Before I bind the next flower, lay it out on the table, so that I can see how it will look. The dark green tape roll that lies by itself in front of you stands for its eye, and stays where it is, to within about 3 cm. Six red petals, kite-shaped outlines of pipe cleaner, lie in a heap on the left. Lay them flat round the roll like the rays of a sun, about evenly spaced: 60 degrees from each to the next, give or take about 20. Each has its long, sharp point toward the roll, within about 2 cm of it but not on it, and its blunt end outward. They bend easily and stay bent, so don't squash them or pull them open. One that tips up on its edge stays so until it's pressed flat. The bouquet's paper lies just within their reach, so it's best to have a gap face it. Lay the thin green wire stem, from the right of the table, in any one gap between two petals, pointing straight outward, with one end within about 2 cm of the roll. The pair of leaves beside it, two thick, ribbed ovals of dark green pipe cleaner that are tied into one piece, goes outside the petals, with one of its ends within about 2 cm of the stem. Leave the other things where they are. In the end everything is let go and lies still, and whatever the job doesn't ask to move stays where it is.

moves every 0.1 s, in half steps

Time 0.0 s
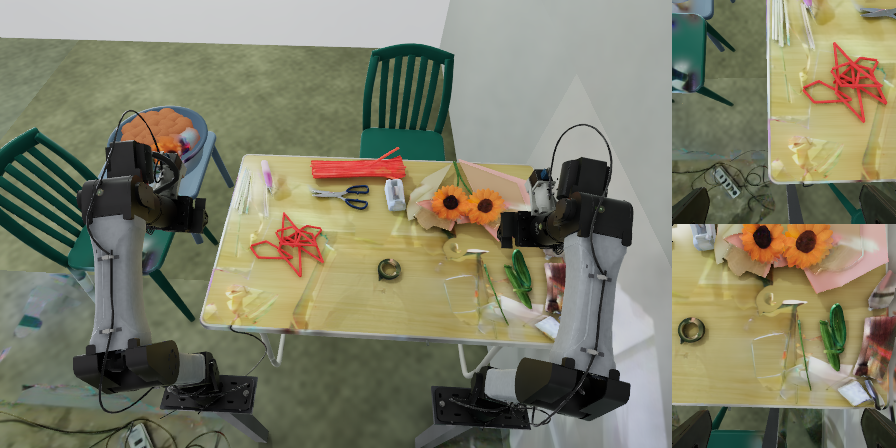C555 R597673359501587550600503493092 L425667370505586550600497496092

L510510507500494500493
L519518514502486501493
L534534525503478499485
L542542528504470501488
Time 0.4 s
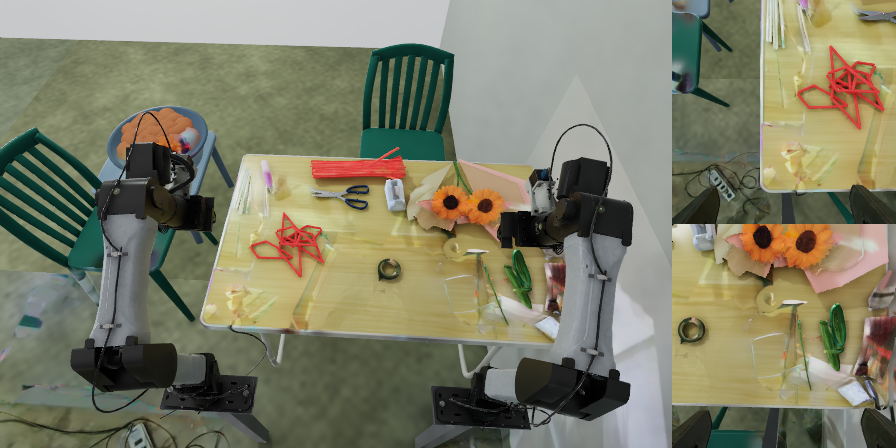C555 R597673359501587550600503493092 L431672374504586550600496498077

L534538524504468501494
L533536523504464501487
L533538529506464502488
L539544536504464501494
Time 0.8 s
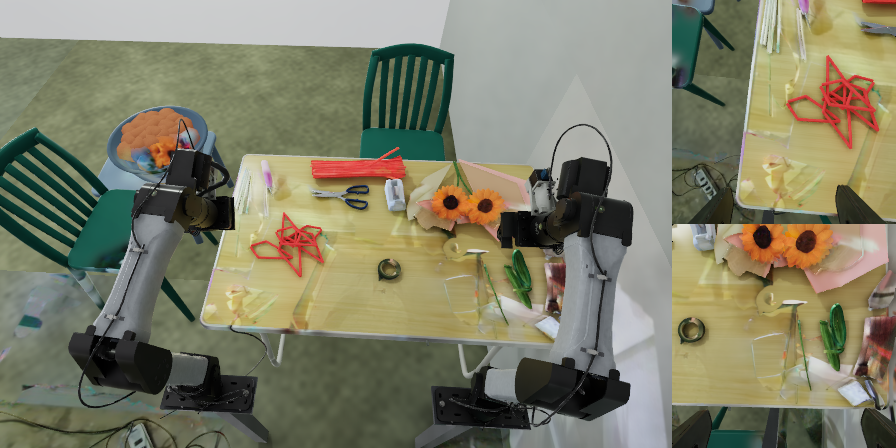C555 R597673359501587550600503493092 L440679379499585552599495509063

L521538526501470503500
L523540528501468503488
L530540532505468504488
L542550541505468504494
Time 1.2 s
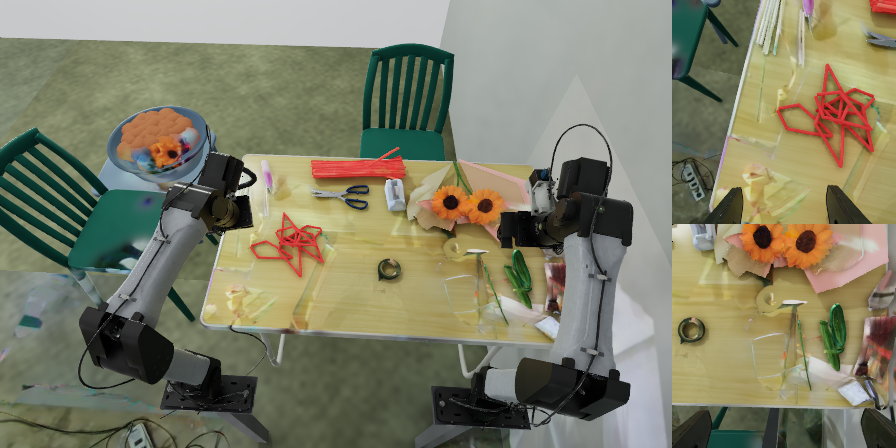C555 R597673359501587550600503493092 L447686384493585552598495520052

L524542529503474503500
L523538528503472503488
L530536532505470504488
L544546541505470504494
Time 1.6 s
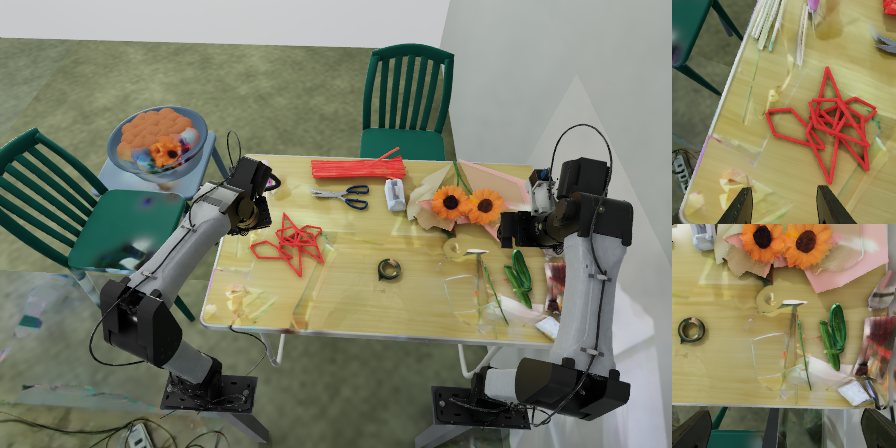C555 R597673359501587550600503493092 L454695389487586550595496531040

L529534534507474504500
L528524536510474503488
L535522543512472502488
L547532549512472502495
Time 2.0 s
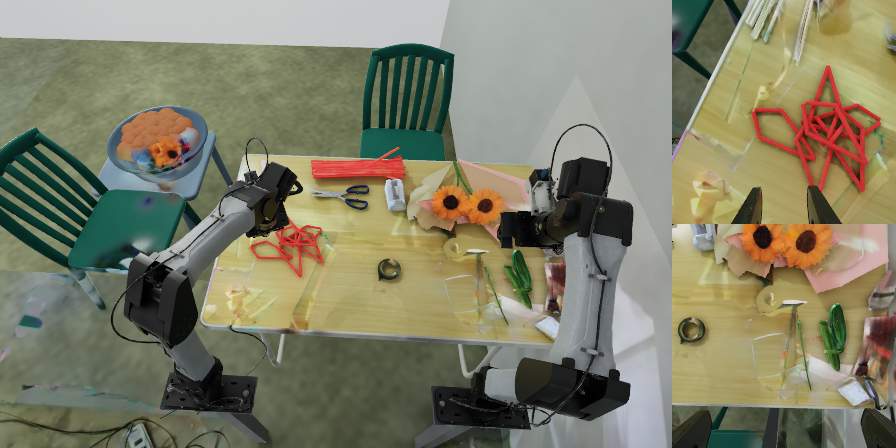C555 R597673359501587550600503493092 L461704393481586547591499541029

L537518541512476502500
L537512543515476500493
L542510551517474499493
L551524556516472501500
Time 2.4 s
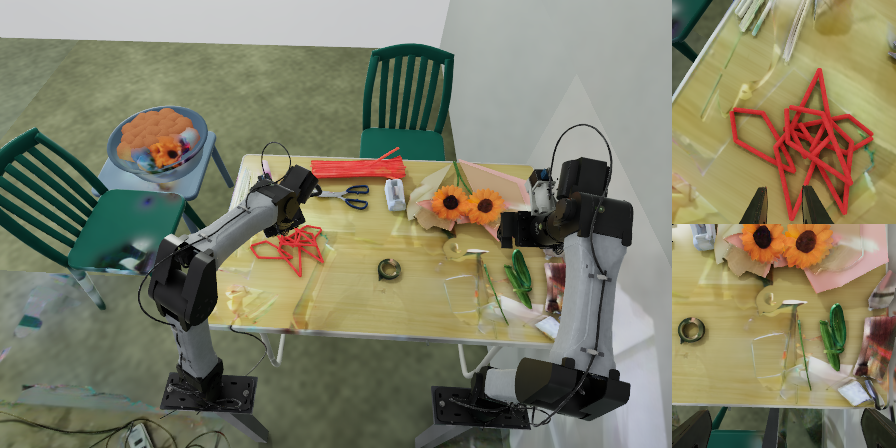C555 R597673359501587550600503493092 L468711399475586545587499550023

L539518544514476502500
L537522541514476502500
L540522546515474500500
L546534548514474502500
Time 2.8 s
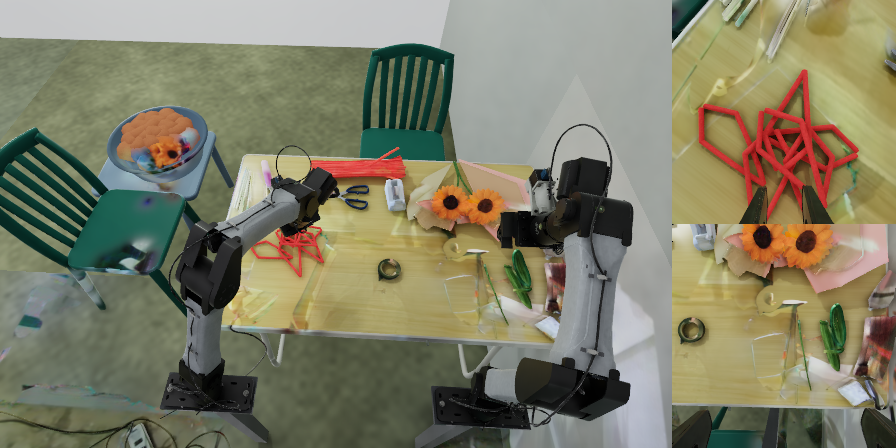C555 R597673359501587550600503493092 L475718405470585544581498558023

L533528534511478504500
L523526526511478504500
L519520527514478502500
L519520527514480502500
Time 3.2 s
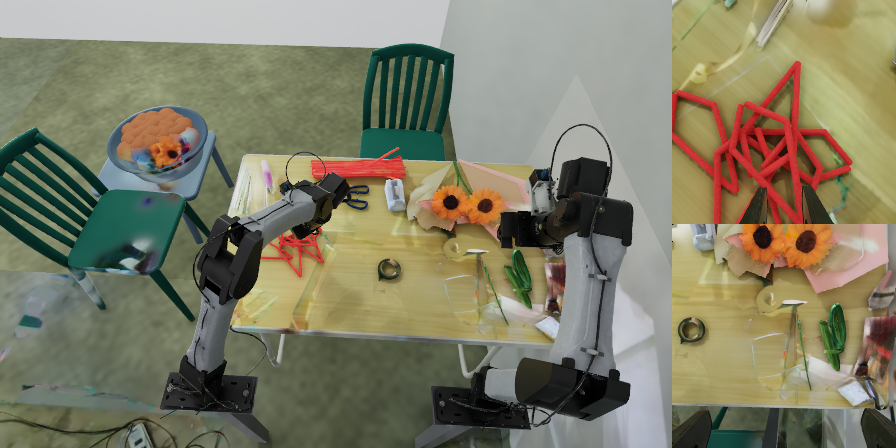C555 R597673359501587550600503493092 L479726408465584542575498566023

L516522522510482503500
L513516519510486503500
L511506518510488501500
L508504515510490503500
